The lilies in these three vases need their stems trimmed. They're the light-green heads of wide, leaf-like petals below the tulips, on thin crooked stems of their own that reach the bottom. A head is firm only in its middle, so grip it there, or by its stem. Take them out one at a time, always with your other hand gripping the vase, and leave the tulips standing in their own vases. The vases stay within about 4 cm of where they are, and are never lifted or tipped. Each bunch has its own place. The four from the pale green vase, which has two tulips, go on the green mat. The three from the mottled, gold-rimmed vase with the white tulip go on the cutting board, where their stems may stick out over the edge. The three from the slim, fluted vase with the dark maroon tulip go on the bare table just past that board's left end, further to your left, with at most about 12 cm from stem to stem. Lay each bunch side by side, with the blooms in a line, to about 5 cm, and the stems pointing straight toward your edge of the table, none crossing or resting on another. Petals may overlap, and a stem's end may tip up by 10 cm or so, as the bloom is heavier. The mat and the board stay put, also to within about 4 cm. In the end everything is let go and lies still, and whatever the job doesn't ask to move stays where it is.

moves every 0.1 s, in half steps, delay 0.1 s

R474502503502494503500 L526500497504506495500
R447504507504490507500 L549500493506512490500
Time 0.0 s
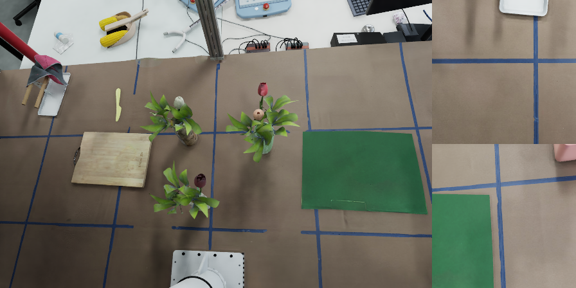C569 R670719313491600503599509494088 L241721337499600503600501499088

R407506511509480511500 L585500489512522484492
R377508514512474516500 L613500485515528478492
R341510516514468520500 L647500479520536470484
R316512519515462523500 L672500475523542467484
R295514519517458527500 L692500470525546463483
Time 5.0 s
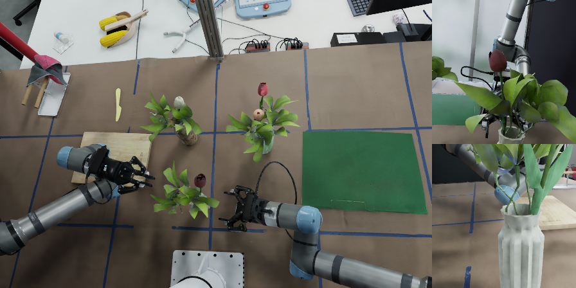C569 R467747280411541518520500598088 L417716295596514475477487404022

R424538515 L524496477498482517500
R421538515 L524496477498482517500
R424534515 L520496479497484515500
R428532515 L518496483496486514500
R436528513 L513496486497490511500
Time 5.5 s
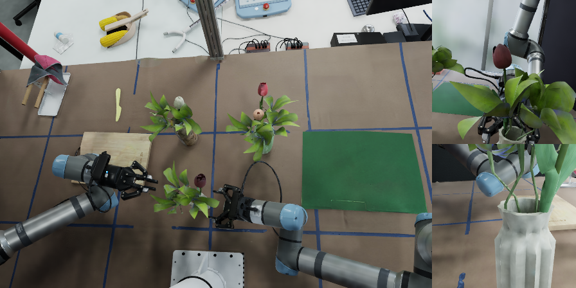C569 R457752282411541518520500598088 L420716292596521483486485402022

R442524512 L507498492498494505500
R450520510 L504498495
R457516508
R465514508
R472512507
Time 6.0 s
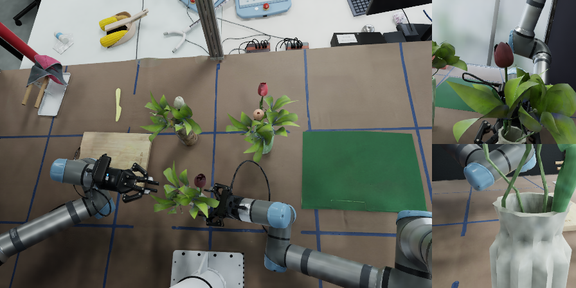C569 R448755284411541518520500598088 L421715291596524486489484402022

R481508504500500500460
R488506502500500500460
R494502501500500500460
hold
R498500501500500500460
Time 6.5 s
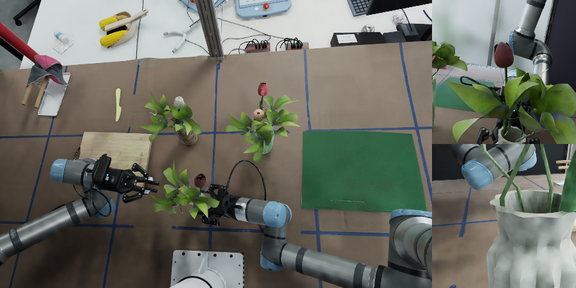C569 R446756285411541518520500598061 L421715291596524486490484402022

R500500500500500500460
R500500500500500500460
R500500500500500500460
R500500500500500500460
hold
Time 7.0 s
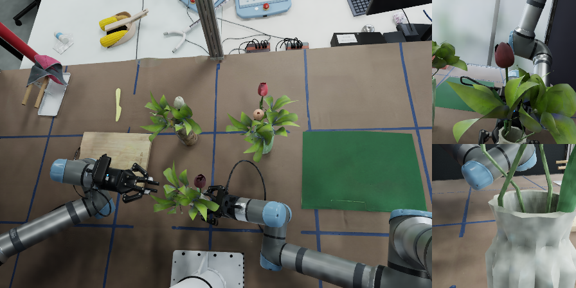C569 R445756285411541518520500598059 L421715291596524486490484402022

hold
hold
hold
R500502500
hold
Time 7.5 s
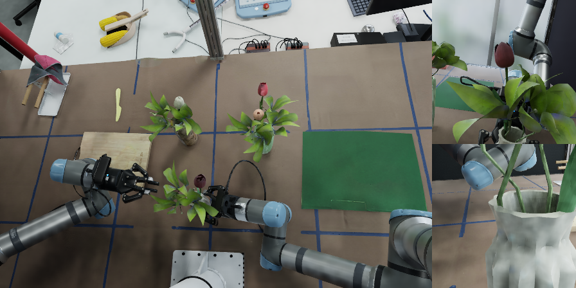C569 R445756285411541518520500598059 L421715291596524486490484402022

hold
hold
hold
hold
hold
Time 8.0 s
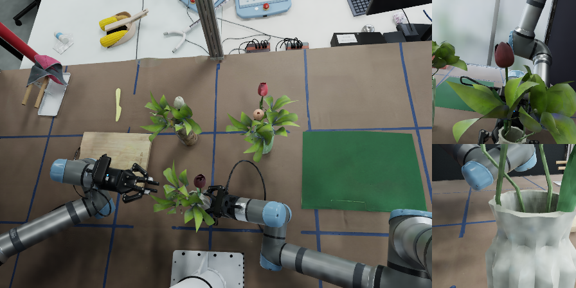C569 R445756285410541518520500598059 L421715291596524486489484402022

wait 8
L512504498
L523508496
L540512494
L554516490
L568520490498500501494
L576522489498500501494
L580524487500500500494
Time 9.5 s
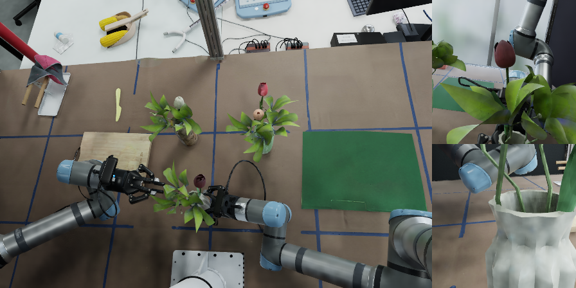C569 R445756285410541518520500598059 L428717290596524486490484402022

L582524486
L575522487
L569520489
L559516490
L550514490
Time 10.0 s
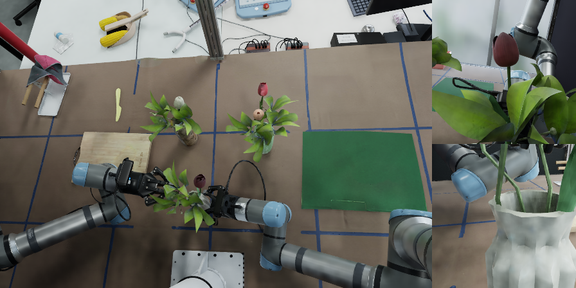C569 R445756285410541518520500598059 L440720289596524486490484402016

L539512492
L533510493
L522508494498500501484
L514506497498500501484
L508504498498500501484
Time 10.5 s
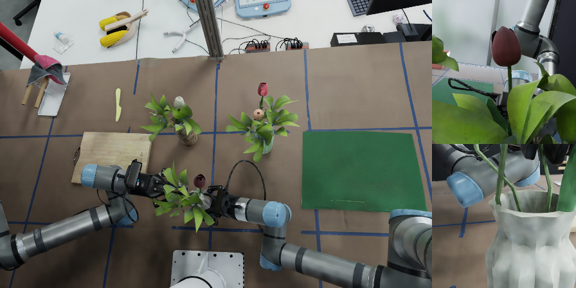C569 R445756285410541518520500598059 L445721288596524486490484402016

L505502497
L503502496500500500495
hold
hold
hold
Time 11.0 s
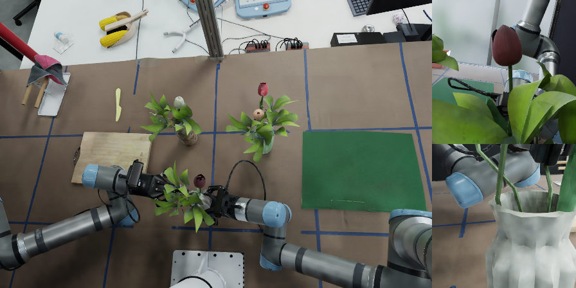C569 R445756285410541518520500598059 L445721288596524486490483402004

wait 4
L498492501
L497482504
L497464506
L497446511
L497422515
L496404518
L497384523
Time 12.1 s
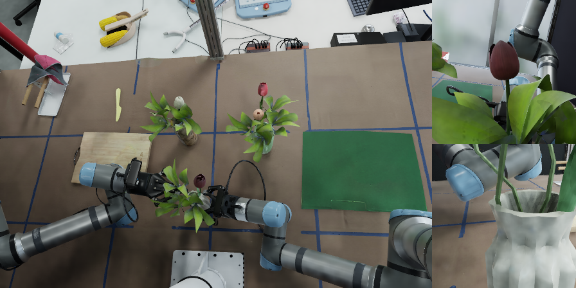C569 R445756285410541518520500598059 L446715288596524485489483402004

L496370525
L496356525
L495348528
L494342526
L496340525
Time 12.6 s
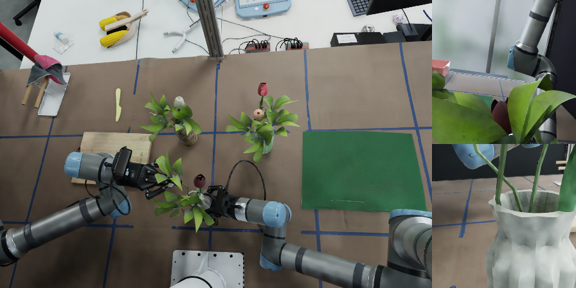C569 R445756285410541518520500598059 L445695292596524486490483402004

L497346523
L496356518
L496376514
L497392511
L498422508
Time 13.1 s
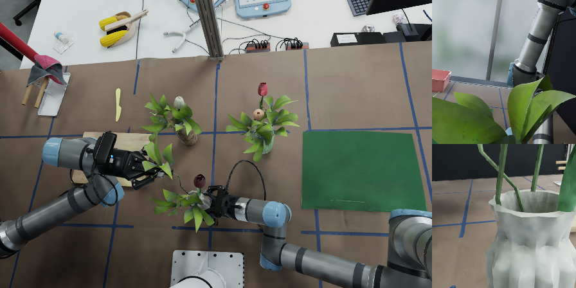C569 R445756285410541518520500598059 L445674294596524486490483402004

L498448505
L497470504
L497482504
L497492504
L498498501
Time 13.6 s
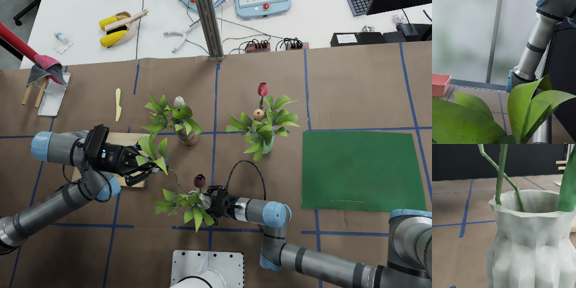C569 R445756285410541518520500598059 L445667295596524486490483402004

hold
L500504500
L500504500
L500506500
L500504500
L500506500
L500504500
hold
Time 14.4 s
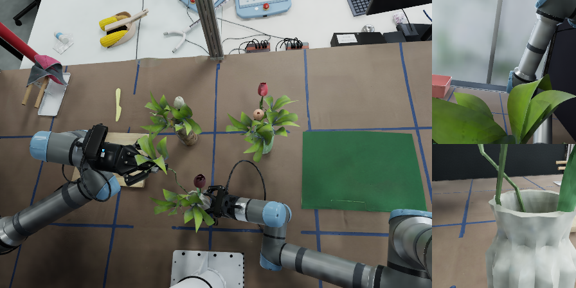C569 R445756285410541518520500598059 L445667295596524486490484402004

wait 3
L494492506499498503497
L488484511500496504497
L474488531499490510497
L459494549498486513497
L437514572498478517497
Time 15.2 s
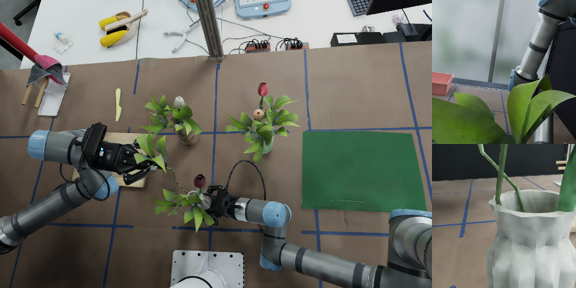C569 R445756285410541518520500598059 L443666297596526488492483402004

L420530594497470523497
L400552616498464529497
L386568631495458532497
L372580636495456535497
L362588635494454538497
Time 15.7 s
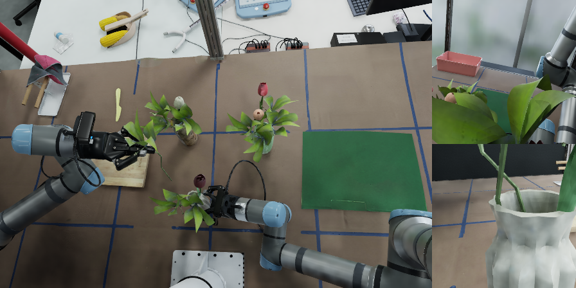C569 R445756285410541518520500598059 L430673313592539503512481402004

L350590621490454540497
L341592608487454542497
L328590585483456544497
L318588568482456545497
L308586551477458545497
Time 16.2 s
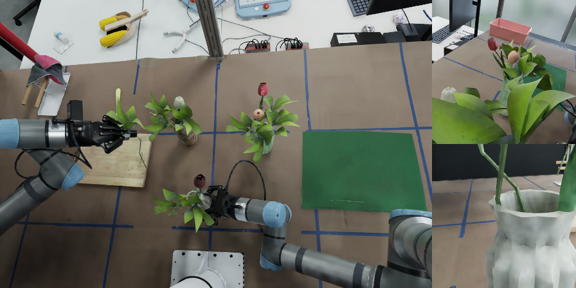C569 R445756285410541518520500598059 L407687329578559520538480410004

L300584537475458546497
L296582525474458547497
L293582520471458546497
L292580514471458546497
L290578510471460546497
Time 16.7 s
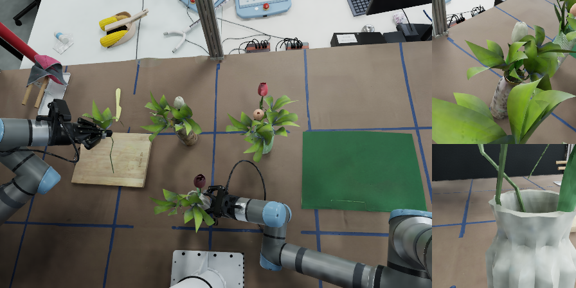C569 R445756285410541518520500598059 L377701334556579526561481423004

L289578504469460547497
L289576500469460547497
L288574495468460545497
L288572491468460545497
L287572489468460545497
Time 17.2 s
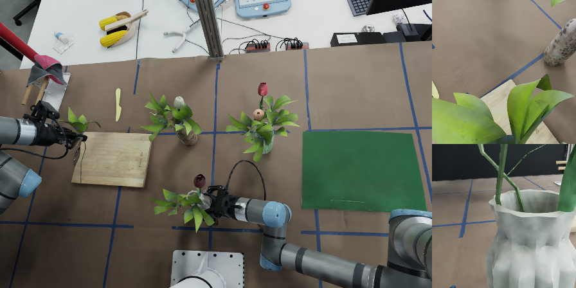C569 R445756285410541518520500598059 L345713335530593521580488441004

L288572486468462545497
L286572487468462545497
L285572485466460546497
L285572485466460546497
L286570483466460546497
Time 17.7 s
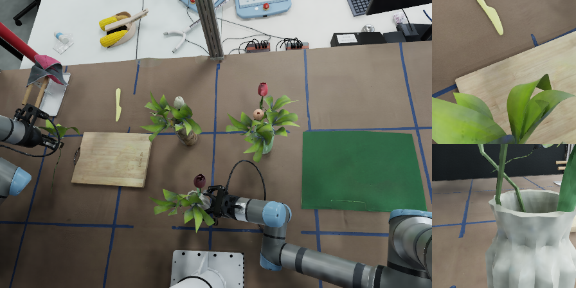C569 R445756285410541518520500598059 L314724333504600508591500460004

L289570484466460546497
L290568481466462546497
L290568481466462546497
L290566481466462546497
L291566480468462545497
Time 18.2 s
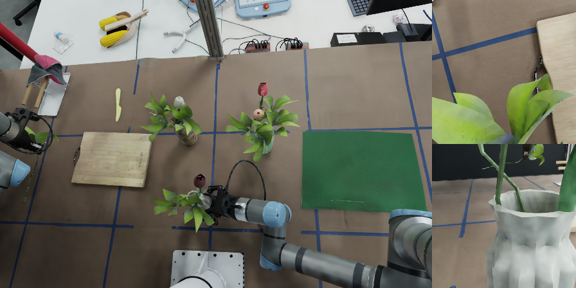C569 R445756285410541518520500598059 L282735331480597489596517477004

L291566480468460545497
L306570481469464543497
L320574482471466539497
L350580486476472534497
L374586488479476528497
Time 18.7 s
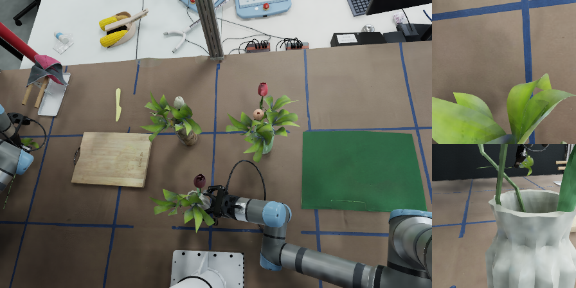C569 R445756285410541518520500598059 L253746328463587468593536491004

L408590492486482520497
L437594494490488515497
L464590497493494508497
L479584500496496505497
L491570500
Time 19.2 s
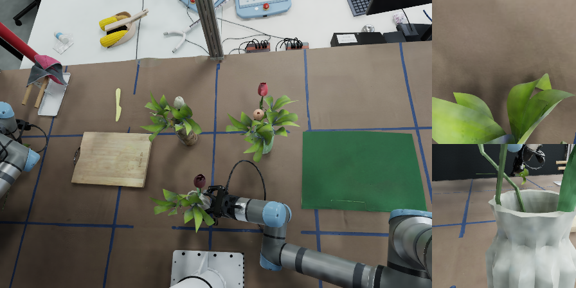C569 R445756285410541518520500598059 L241760326458582460590544496004

L497558502
L501544502
L501534502
L501522502
L501514502
